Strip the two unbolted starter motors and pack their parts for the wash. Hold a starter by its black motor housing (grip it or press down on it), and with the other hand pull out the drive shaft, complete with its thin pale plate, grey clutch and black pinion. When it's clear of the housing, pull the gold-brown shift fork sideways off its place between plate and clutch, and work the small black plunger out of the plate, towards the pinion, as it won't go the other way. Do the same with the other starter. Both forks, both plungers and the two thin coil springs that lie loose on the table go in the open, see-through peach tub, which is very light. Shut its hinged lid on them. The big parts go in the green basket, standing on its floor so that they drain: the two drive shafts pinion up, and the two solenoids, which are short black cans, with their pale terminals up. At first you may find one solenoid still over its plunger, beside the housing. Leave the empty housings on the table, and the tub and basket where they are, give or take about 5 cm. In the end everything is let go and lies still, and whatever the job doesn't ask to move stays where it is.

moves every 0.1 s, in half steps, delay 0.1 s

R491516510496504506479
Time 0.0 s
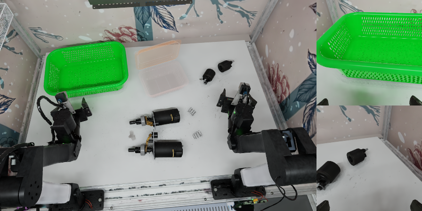C562 R578687360525522594597498475094 L405690354473533590596501529093

R483534517491508510479
R464542532487516517488
R451538545487522521500
R462522540491522519500
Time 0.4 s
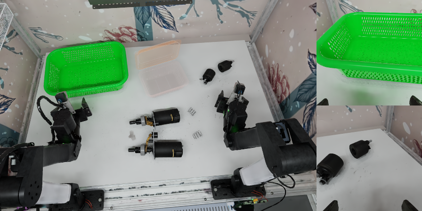C562 R572693364524530592596502474073 L405690354473533590596501529093

R466524536487526519500
R466534532483530519500
R460534534481526517500
R460532534481526517500
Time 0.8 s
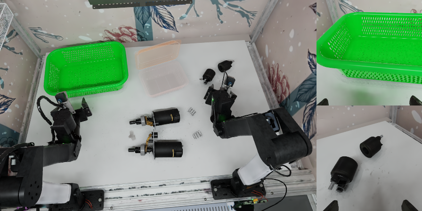C562 R562695372528537589593511466073 L405690354473533590596501529093

R470532526481526515500
R473528524481524513500
R479526515483520509500
R485520511486518505500
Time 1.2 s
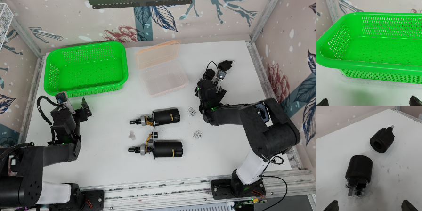C562 R556697378531545583589516458073 L405690354473533590596501529093

R490516507488516503500
R491510510490512501500
R494506508492510502500
R494504508494510500500
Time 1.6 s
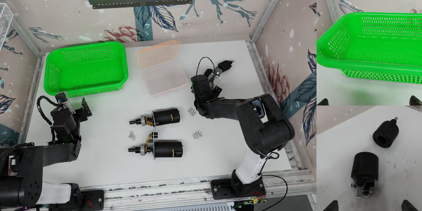C562 R553698380533550580587517453073 L405690354473533590596501529093

R491504510494510500500
R489504511494508500500
R493502510496508498500
R498502504496508498500
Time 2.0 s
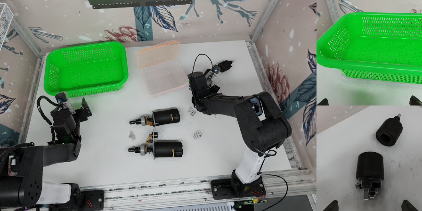C562 R551698382534553578585518451073 L405690354473533590596501529093

R500504500498506496500
R502502498498506496500
R504502500498504496500
R504502500498504496500
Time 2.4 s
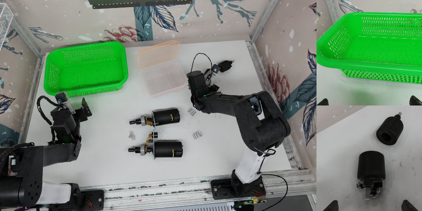C562 R551698382534553577585518450073 L405690354473533590596501529093

R502500502500504496500
hold
hold
hold
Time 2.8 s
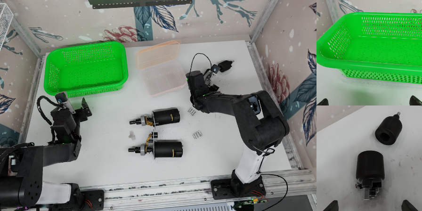C562 R551699382536553577585517449073 L405690354473533590596501529093

hold
hold
hold
hold
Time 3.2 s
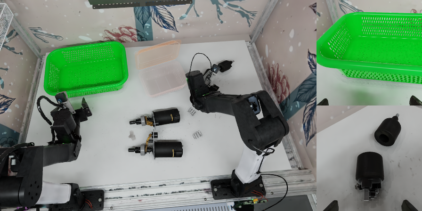C562 R551698382536553577584516449073 L405690354473533590596501529093

R505508514500502500500
R510516529500504498500
R516524539
R520524539
R524516537
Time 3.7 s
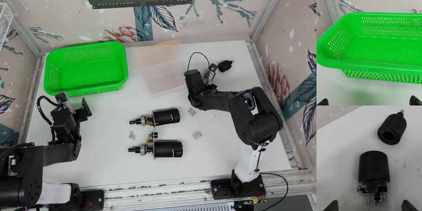C562 R552702387538553576583516447073 L405690354473533590596501529093

R518512527
R511512523
R507512520
R507512520
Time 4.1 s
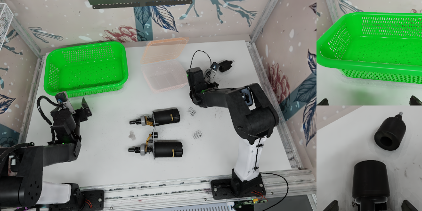C562 R554704390540552576583516446073 L405690354473533590596501529093

R507514518
R507512516
R505512516
R505512516
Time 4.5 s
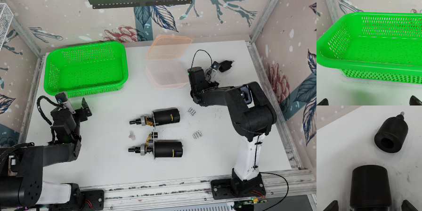C562 R556706392540552575583515446073 L405690354473533590596501529093

R505508516
R503504512
R501500510
R499498510
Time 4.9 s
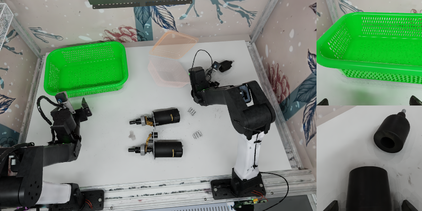C562 R556707393540553575583514446073 L405690354473533590596501529093

R499498510
R500498508
R500498508
R500500504
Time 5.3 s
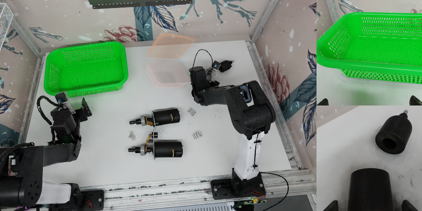C562 R556707393539552576583515447073 L405690354473533590596501529093

hold
hold
hold
R500504498
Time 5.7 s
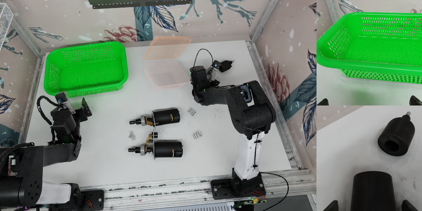C562 R556706394537552577584516448073 L405690354473533590596501529093

R500504498
R500504498
hold
hold
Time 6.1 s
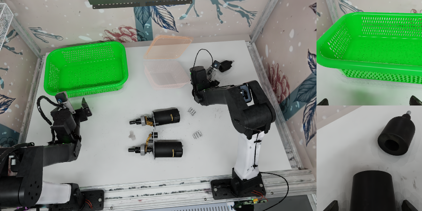C562 R556707394538552577584516448073 L405690354473533590596501529093

hold
R498498494
R499498490498502500500
R497494486
R497492482
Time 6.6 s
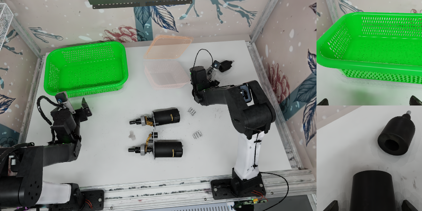C562 R556707394538552576584516448073 L405690354473533590596501529093

R497488480
R493482476
R492478473
R494472474
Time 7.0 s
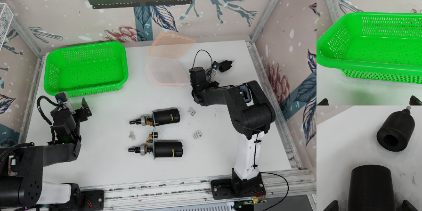C562 R555708392537554575584514448073 L405690354473533590596501529093

R493466476
R495464476506504500500
R495466476504504500500
R496470474
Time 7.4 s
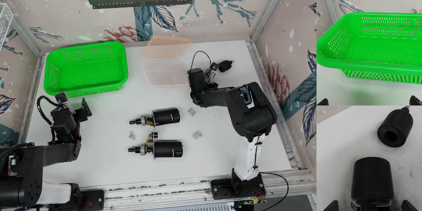C562 R554707390537554575584515448073 L405690354473533590596501529093

R500470474500504504500
R502470474496504506500
R507464480489502511500
R509458486483500515500
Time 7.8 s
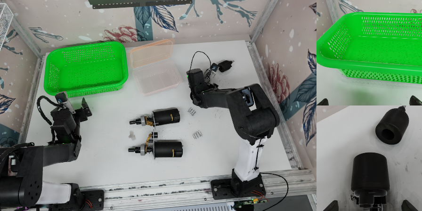C562 R553705387537557573584514447073 L405690354473533590596501529093

R510448501481498517500
R511438511483498519500
R508452504487498513500
R502470492491498510500
